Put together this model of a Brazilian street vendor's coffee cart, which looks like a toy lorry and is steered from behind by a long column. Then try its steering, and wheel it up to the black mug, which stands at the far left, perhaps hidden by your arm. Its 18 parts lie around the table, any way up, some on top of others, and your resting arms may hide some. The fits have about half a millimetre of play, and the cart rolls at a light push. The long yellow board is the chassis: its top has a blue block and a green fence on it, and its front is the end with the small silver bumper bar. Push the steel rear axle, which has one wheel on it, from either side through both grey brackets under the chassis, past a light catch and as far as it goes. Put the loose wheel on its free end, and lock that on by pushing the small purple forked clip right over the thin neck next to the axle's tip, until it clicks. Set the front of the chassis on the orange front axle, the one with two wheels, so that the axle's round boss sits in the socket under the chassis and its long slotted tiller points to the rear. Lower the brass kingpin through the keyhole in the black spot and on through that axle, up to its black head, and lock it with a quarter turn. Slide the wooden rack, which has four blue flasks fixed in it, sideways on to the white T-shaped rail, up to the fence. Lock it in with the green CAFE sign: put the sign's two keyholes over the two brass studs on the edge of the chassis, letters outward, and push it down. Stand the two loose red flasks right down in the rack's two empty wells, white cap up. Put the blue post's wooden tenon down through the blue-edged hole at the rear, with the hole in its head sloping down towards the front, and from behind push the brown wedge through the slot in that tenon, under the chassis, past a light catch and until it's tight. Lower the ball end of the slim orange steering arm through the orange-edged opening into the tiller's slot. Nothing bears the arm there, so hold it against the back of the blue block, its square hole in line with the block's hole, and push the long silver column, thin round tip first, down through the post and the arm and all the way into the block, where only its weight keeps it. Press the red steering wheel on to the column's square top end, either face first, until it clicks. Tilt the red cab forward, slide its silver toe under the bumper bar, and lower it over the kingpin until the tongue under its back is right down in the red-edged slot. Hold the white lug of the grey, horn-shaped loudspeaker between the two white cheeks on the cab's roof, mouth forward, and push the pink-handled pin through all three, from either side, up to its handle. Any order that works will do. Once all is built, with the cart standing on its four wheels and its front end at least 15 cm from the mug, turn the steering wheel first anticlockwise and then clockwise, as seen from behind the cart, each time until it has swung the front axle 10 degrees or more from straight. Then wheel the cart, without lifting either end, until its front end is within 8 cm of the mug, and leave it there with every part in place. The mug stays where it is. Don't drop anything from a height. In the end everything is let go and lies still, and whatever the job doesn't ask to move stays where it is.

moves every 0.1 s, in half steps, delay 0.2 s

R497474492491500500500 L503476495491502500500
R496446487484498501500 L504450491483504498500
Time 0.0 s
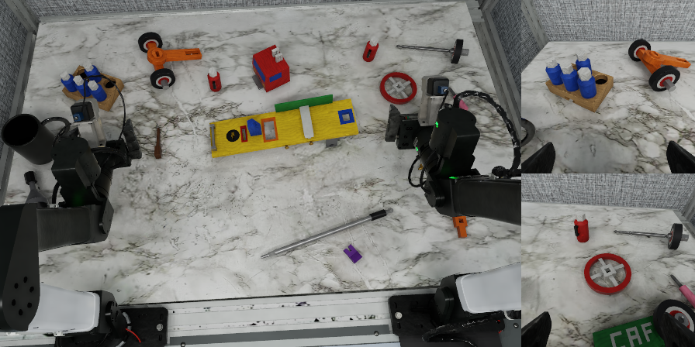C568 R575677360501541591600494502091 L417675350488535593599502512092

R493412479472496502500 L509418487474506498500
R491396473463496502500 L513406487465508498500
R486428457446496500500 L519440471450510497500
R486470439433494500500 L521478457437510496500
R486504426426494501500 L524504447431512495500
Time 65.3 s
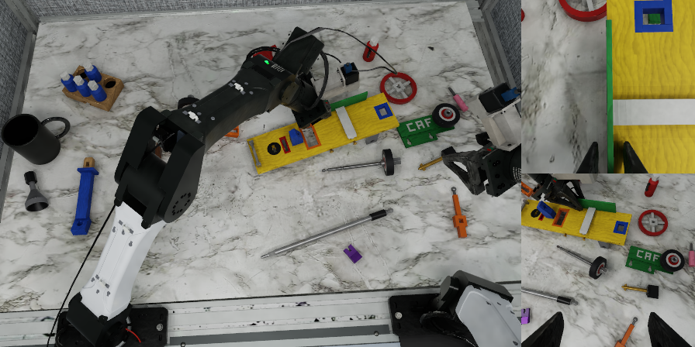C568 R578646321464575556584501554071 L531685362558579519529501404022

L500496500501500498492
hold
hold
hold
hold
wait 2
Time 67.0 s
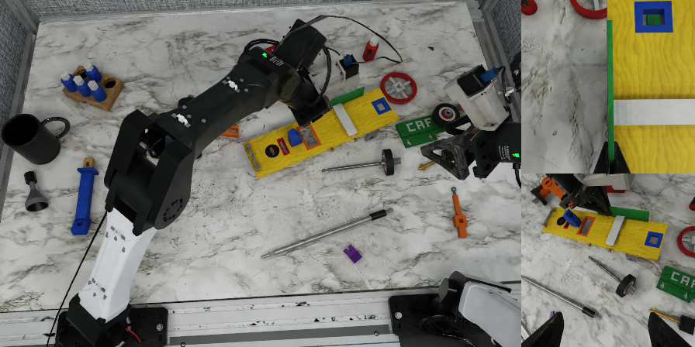C568 R566646325441571539570521569071 L529676359553582521540498408004

R437502527490454538500 L453460463492444507497
R455524531494454530500 L451464469495446506497
R471542532499454524500 L453456472498448504497
R483542525504460520500 L463450484502454501497
R496548516507464513500 L466450488504458500497
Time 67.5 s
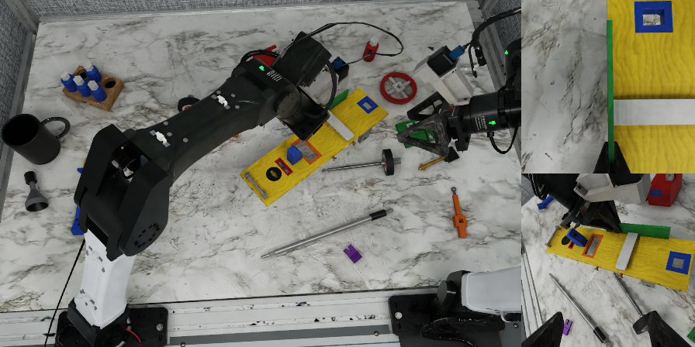C568 R556652334421560512541538583071 L520672348538588529566496425004

R509550509510466507500 L467454486505460498497
R519560507511466505500 L462460481504460500497
R516544499507474504500 L474460489507468499497
R528552489505476498500 L475458492510468498497
R536554482507474495500 L470458489510468498497
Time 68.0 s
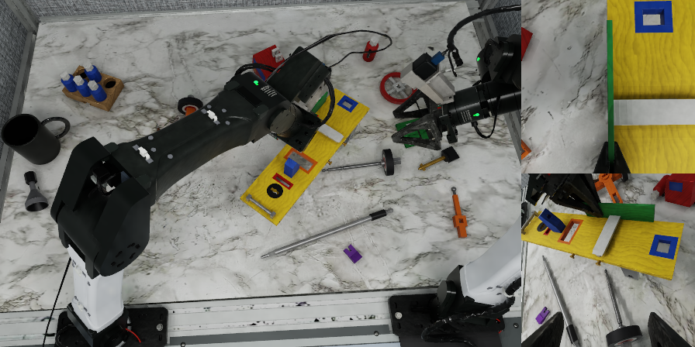C568 R558664340418557499522534591071 L514671343529589535581497441004

R542564483505474494500 L464460487510466498497
R536558482501476494500 L472458493511470496497
R528552476499478493500 L477458497511472496497
R521540472498480495500 L479460498511476496497
R517538470497482496500 L479462498513478497497
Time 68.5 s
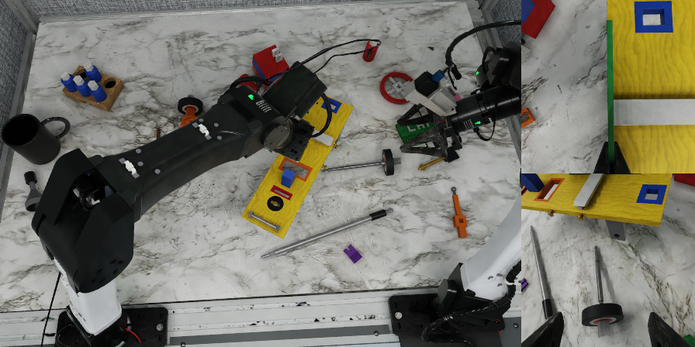C568 R564675340421561493512527596071 L509670339522589539589498454004

R516538472495484497500 L480462499513480497497
R513534473495486497500 L486460502513482496497
R509530473492488498500 L490460506513484496497
R509526473492490498500 L492460507512486495497
R507526472491492500500 L492460507511486496497
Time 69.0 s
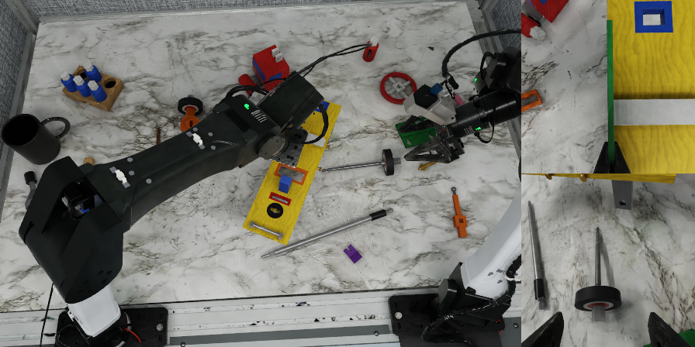C568 R567680339423563489504522597071 L505670337517589542593499463004

R507528472489492499500 L492462507513488497497
R508528470489492499500 L491462504513488497497
R504522470487494500500 L493464505513490497497
R501516471486496502500 L496462509511492496497
R500512473486498502500 L498462513511494496497
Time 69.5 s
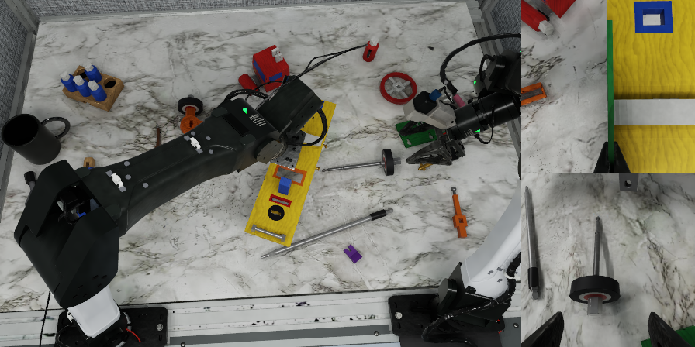C568 R569683339425565488501520598071 L504670336515589543594500467004

R498512472485498504500 L499462511511496496497
R498510472485498504500 L498460513511496496497
R498510472485498504500 L499462511511496496497
R497508474486498502500 L499464511511496496497
R497502479488498501500 L502472510508496497497
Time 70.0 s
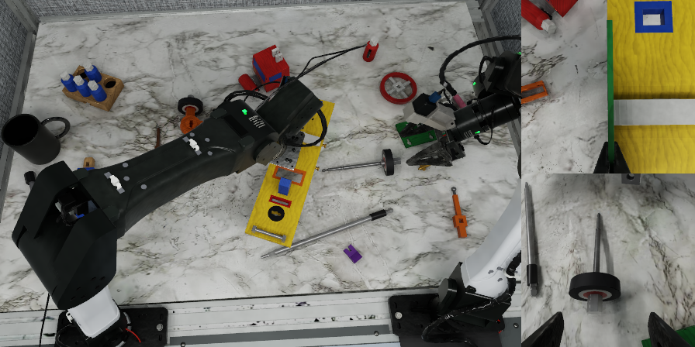C568 R569684338425565486500521598071 L503669336515588544595500468004

R498498486493500501500 L504484506
R499496493 L504490504
R500498496 L504496502
hold
hold
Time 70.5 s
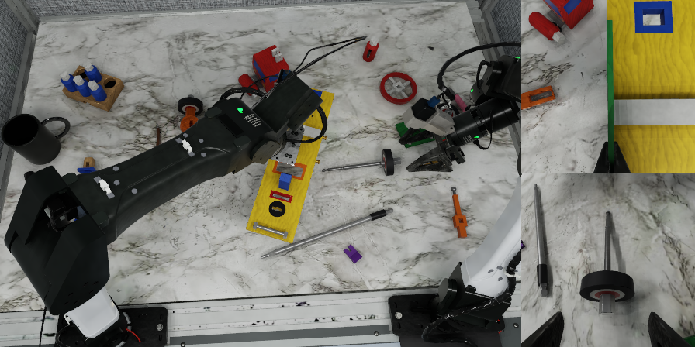C568 R569685335425564483499526597071 L503666337515586548595500470004

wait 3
R487510500
R476518499498500499500
R475518501
R473518509
R475518510
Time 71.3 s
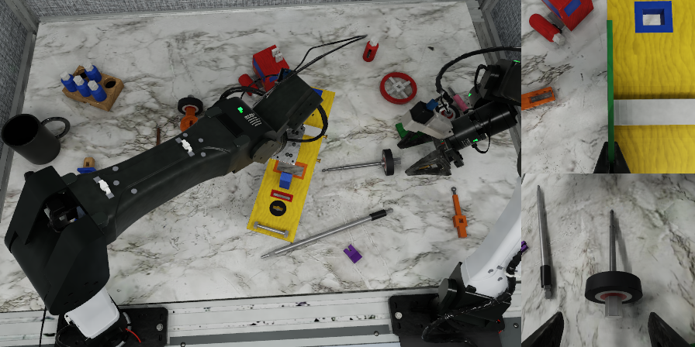C568 R567687333425563480499529596071 L503665337515586548595500470004

R477518511504502500500
R478514513506504501500
R482508518508504502500
R481508515508504502500
R479506514507504504500
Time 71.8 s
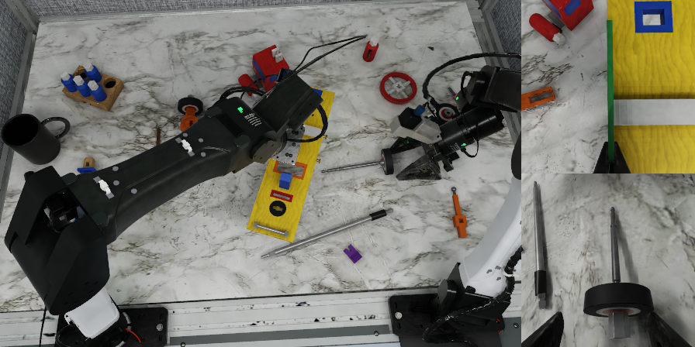C568 R564690332426564479499530595071 L503665337515586548595500470004

R476506513507502504500
R477502515507502504500
R480500517507502504500
R485496517506504505500
R486496515506504505500
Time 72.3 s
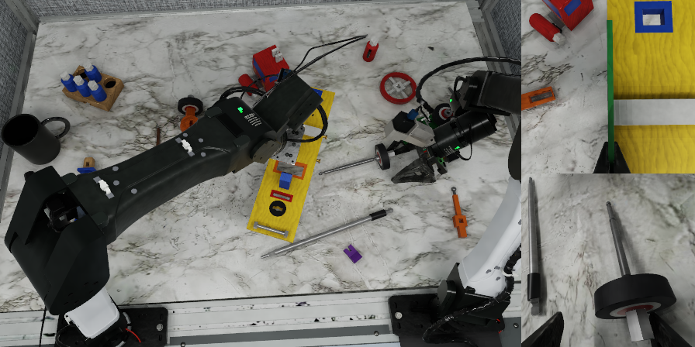C568 R562692332427565479499530596071 L503665337515586548595500470004

R486494515506504505500
R488494514506504505500
R489494513506502505500
R493494510505502503500
R495496506
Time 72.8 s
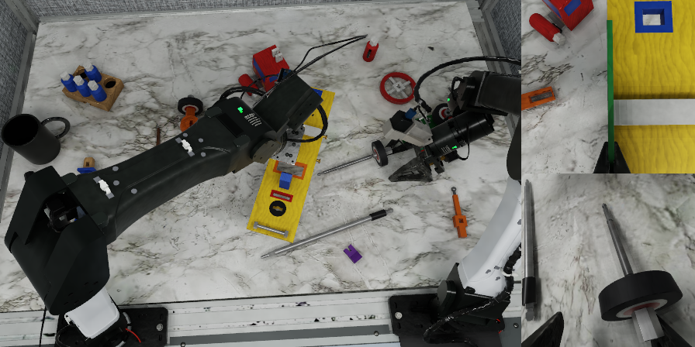C568 R561692333426564481500529596071 L503665337515586548595500470004

R498496504
hold
R502496501
R502496501
R502496501
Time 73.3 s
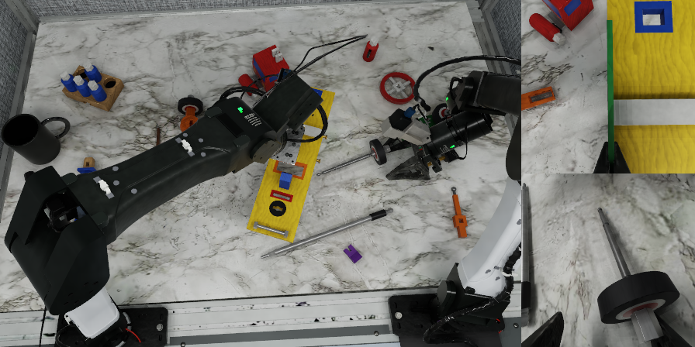C568 R560692334425564482500527596071 L503665337515586548595500470004

hold
hold
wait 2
R501500498500500500460
R501500498500500500460
R501500498498500499460
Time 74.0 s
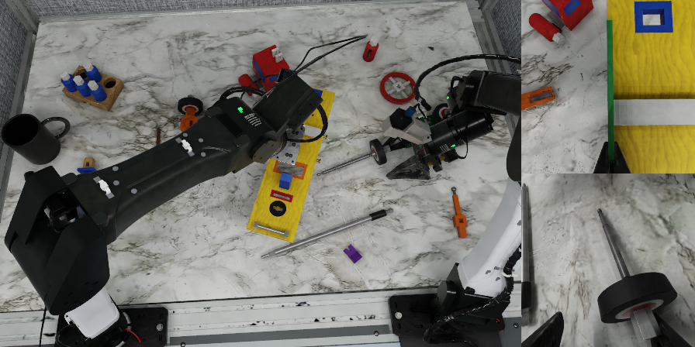C568 R561692334425564483500527596052 L503665337515586548595500470004

R501500498498500499462
R500500500500500500463
R501500498500500500463
R501500498
hold
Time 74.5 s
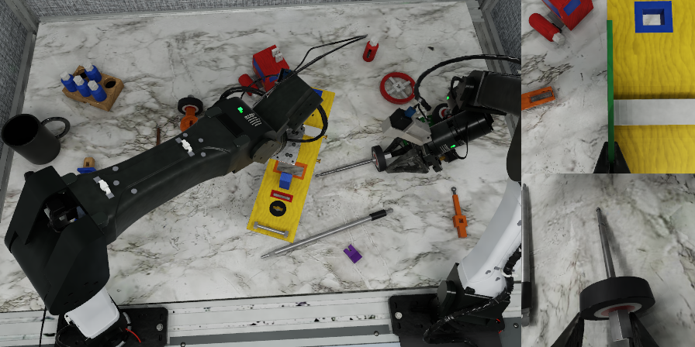C568 R560692334425564483500527596037 L503665337515586548595500470004

hold
hold
R500500500500500500537
R500500500500500500537
R500500500500500500532
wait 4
